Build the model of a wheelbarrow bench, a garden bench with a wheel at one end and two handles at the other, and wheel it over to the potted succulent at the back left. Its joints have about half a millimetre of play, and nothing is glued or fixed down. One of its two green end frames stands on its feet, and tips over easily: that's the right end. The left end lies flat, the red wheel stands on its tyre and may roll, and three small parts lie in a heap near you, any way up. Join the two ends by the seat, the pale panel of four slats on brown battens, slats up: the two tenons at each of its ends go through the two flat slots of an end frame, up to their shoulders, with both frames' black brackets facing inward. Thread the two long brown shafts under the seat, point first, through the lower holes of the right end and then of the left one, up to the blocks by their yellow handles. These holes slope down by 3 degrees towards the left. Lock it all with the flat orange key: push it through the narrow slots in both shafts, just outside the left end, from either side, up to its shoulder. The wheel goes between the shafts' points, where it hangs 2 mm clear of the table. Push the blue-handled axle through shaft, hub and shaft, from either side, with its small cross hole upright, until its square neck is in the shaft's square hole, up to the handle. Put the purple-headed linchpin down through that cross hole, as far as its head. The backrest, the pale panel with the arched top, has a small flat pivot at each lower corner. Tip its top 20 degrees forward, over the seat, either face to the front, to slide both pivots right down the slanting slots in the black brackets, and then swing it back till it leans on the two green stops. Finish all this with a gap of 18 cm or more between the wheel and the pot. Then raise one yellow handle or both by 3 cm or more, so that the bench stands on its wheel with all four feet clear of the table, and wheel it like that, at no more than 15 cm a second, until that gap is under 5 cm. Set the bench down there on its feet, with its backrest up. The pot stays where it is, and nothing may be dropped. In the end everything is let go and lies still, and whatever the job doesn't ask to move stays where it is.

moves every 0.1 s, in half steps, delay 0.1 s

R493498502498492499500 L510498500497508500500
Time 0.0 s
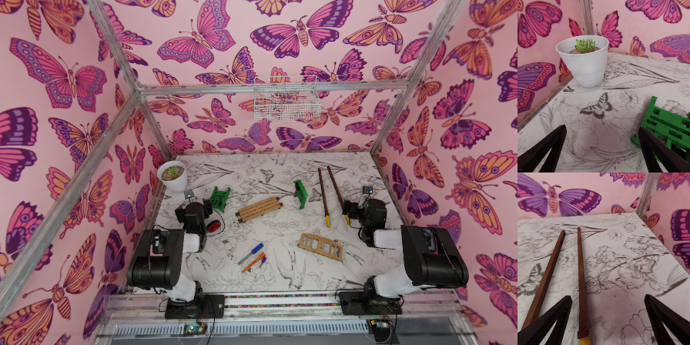C551 R604707376512546588599498487093 L424703374462537585592507538092

R488498503498484499500 L518496499496514502500
R467494510496464495500 L544488498490532503500
R450486517496446492500 L564478495488548506500
R432478524494426491500 L588474493482564507500
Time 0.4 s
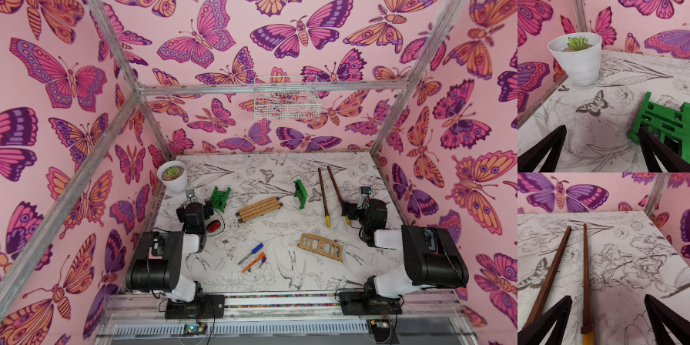C551 R601708377502548587600497500093 L428702374472540587596508528092

R418476526496414489500 L602478491477576508500
R407482520493404490500 L613484490473584510500
R402494511490400490500 L619482492473588510500
R396504502484398491500 L621494488473592510500
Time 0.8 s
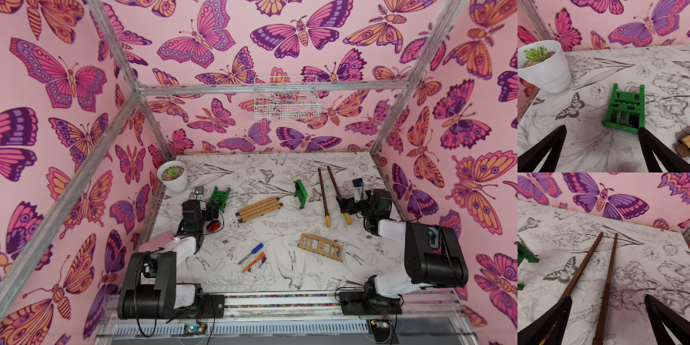C551 R590702383470549582591491540093 L441698373501548588599512492092

R394506495483398492500 L623508482471592508500
R396506489483398492500 L627528478471594508500
R398506483483398492500 L626546475471594508500
R395508476480396493500 L624558471471594508500
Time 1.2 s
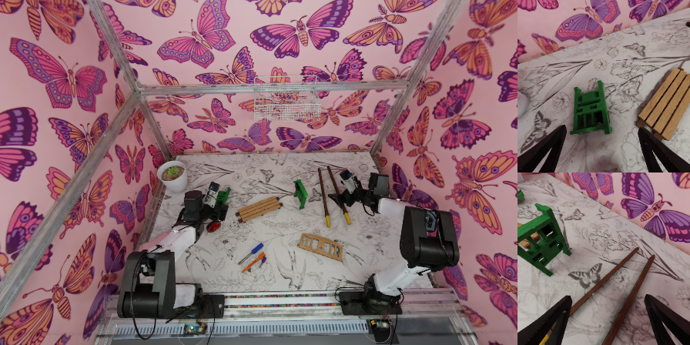C551 R578699389441556558563487577093 L458700373534560572586511450092

R398508469478396493500 L622554471474594505500
R400506463476398495500 L612544474479588504495
R405506454474400495500 L602536474482580501495
R414504445471406496500 L578524473487564500500
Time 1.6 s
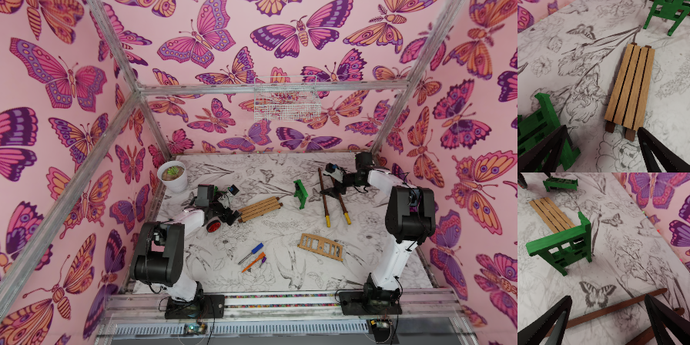C551 R564698395426563523518485597093 L474710371556571544558504419088

R423500440470412497500 L558516473490550497500
R443500432468430499500 L534504478492532497500
R461500428468448499500 L522498484495520496500
R482502427468468499500 L517494488498512496500
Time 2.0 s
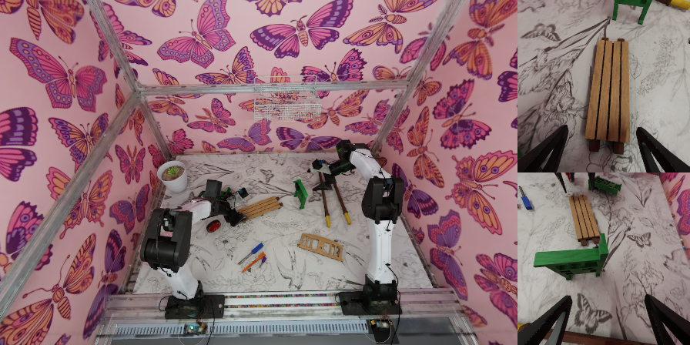C551 R553698396425566494480486597093 L479713369562573530544501410088

R494502438471482498500 L516492492499510494500
R497504450476490499500 L515492494499508494500
R498506463478494499500 L514492495499508494500
R496508469480496500500 L511492496498506496500
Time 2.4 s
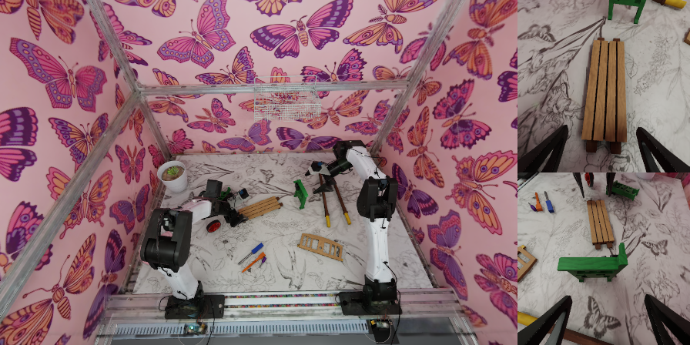C551 R553697392426566486474491596093 L480713368563572529541500409088

R496508472482498501500 L508494499
R496508475484498501500 L503498500
R496504479487498500500
R496504485490500500500
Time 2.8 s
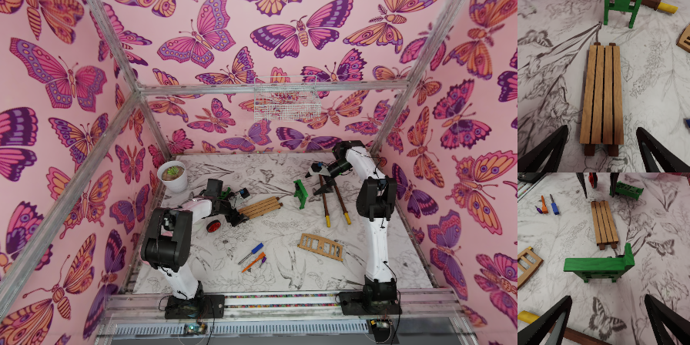C551 R553698389427566482473496596093 L481712368565571527540499408088

R497504490493500500500
R499500494
R501500496
hold
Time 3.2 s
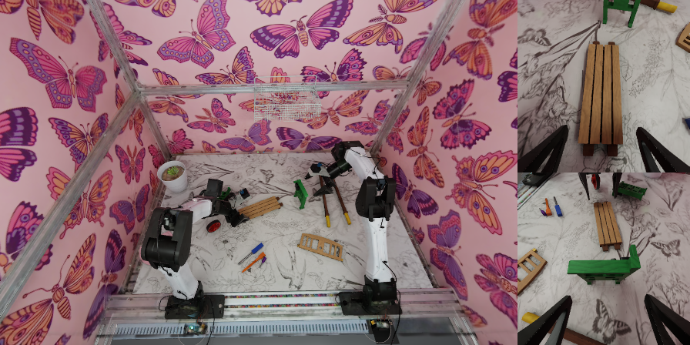C551 R553698388427565480473498596093 L481712368565571527539499408088

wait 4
R498500499 L503504502
R497502498 L506506505
R491506496 L514514508
R485510496497502500500 L520520513
R478510499 L530526517
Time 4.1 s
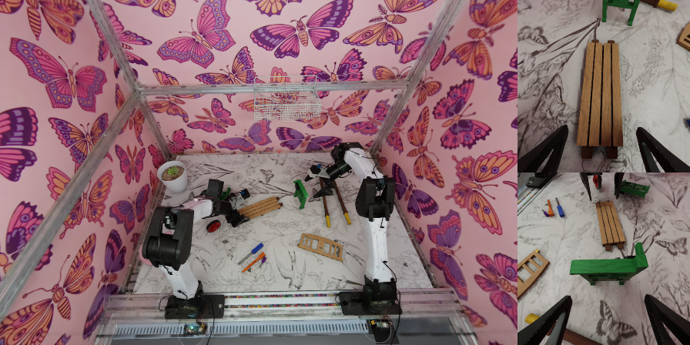C551 R552701386427564477473503596093 L483714368565572525538497408088

R474508508507502500500 L532528524
R479500514512502501500 L523518522506496499500
R479492522517502500500 L519514524507496500500
R479492522519502502500 L516512525507496500500
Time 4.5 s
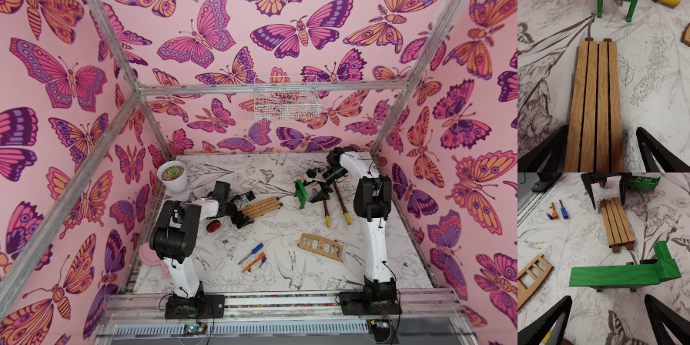C551 R549705383428564473472509596093 L487718369566571524537497407088

R483490520519502502500 L514512521506496502500
R482486521520502503500 L511510518504496501500
R482480524520502503500 L506504515504496501500
R481478526522502504500 L505502516504496501500
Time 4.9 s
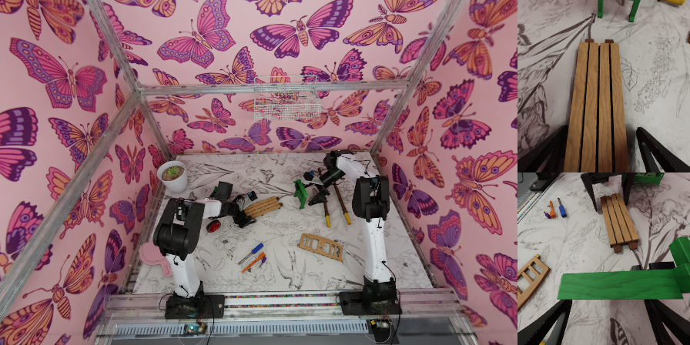C551 R547709382428564472473511596093 L489720370566571524537497407088

R484472525522502504500 L503502512504496501500
R482474524522500504500 L503502510503496502500
R482472524522500504500 L501502508503496502500
R482472524522502504500 L501502508
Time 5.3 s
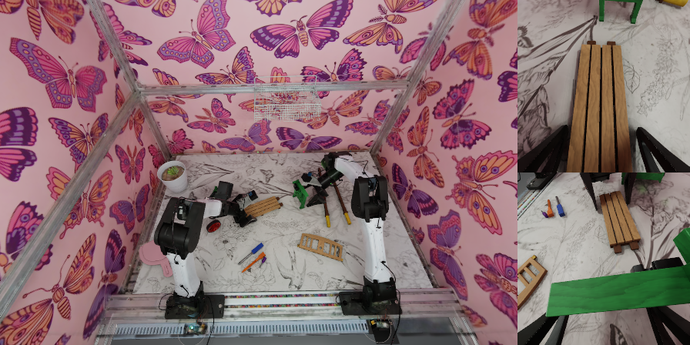C551 R546710382429564472472511595093 L489720371566571525537498407088

R483472522520502503500 L500502507
R485470524520502503500 L500502507
R488466526522502504500 L499502504
R492464527522502504500
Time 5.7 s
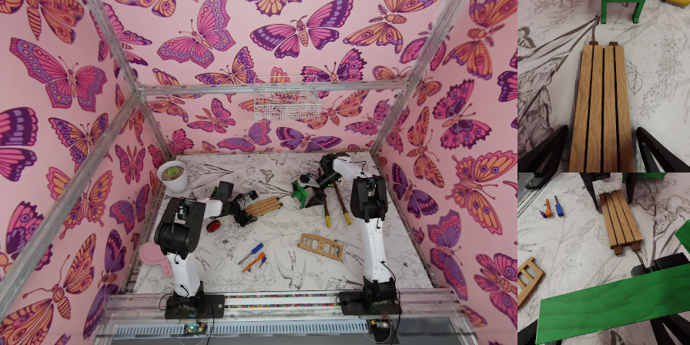C551 R544712381429564471473512595093 L489720372565571527539499408088

R492464527522500504500
R492462527522500504500
R492462527524500505500
R494464525522500504500
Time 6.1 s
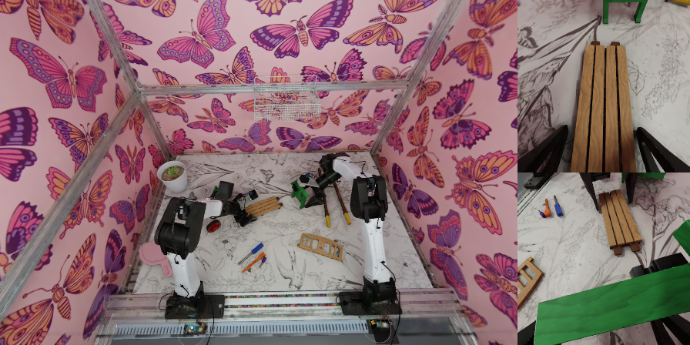C551 R544711382429565473473510596093 L489720372565571527539500408088

R496474519515500504500
R497490510508500503500
R498502506
R499506502
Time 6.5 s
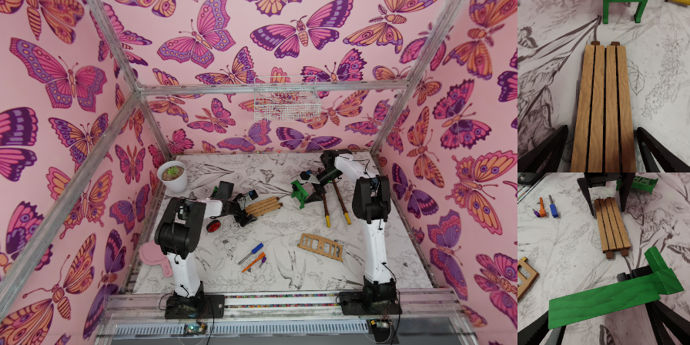C551 R543706385428566479473502596093 L489720372565571527539500408088

R498506499
R498506499
R498506499
R501506498
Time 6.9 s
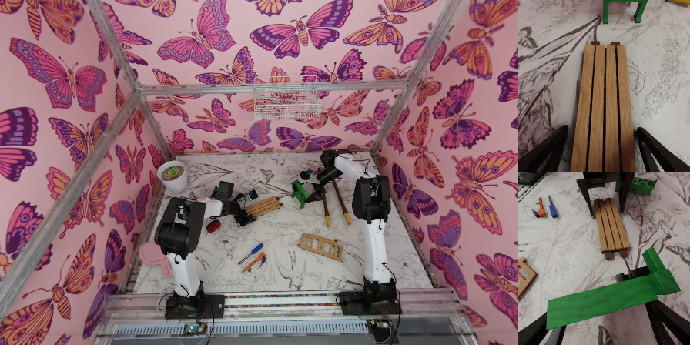C551 R543706385428566479473501596093 L489720372565571527539500408088

R501506498
R501506498
R501506498
R501506498
R501506498
R501506498
R501506498
R501506498
R501506498
R501506498
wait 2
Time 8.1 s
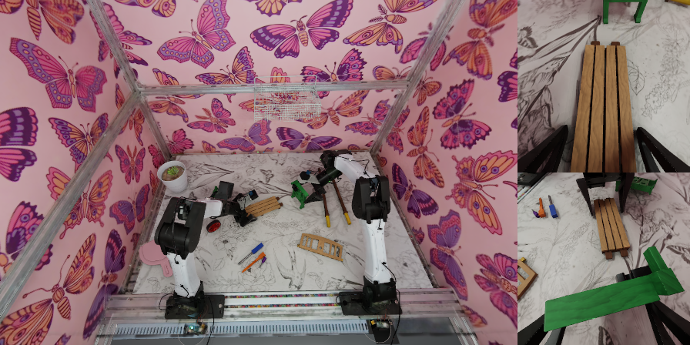C551 R543707385427565478473502596093 L489720372565571527539500408088

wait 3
R500500500500498500500
R499500502500496503500
R500502503499494504500
R497502500497492508500
R494502498496490509500
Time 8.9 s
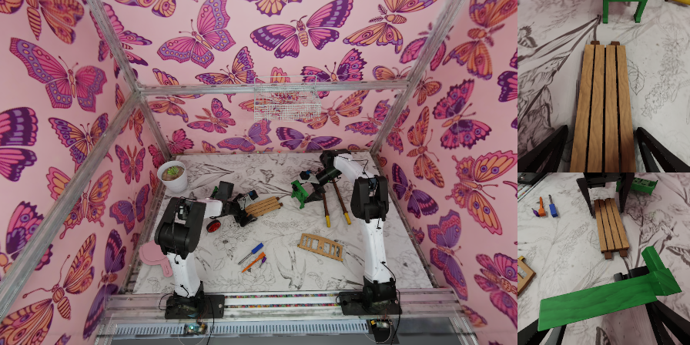C551 R543707386427564477470501596093 L489721372565571527539500408088

R493500492496490509500
R493498490497490508500
R494496488498492506500
R494494491498494506500
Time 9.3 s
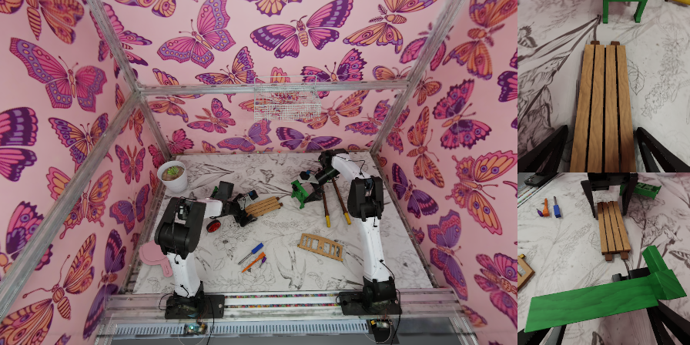C551 R542708386426561473466501594093 L489721372565571527539500408088

R494496491
R496498492
R498498493
R496498495
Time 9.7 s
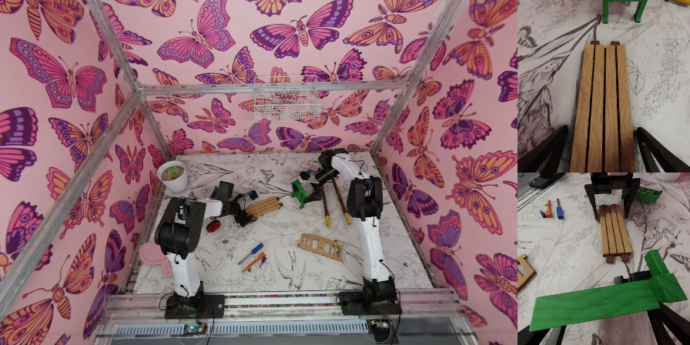C551 R542708385425560472465500594093 L489721372565571527539500408088

R496500495
hold
hold
hold
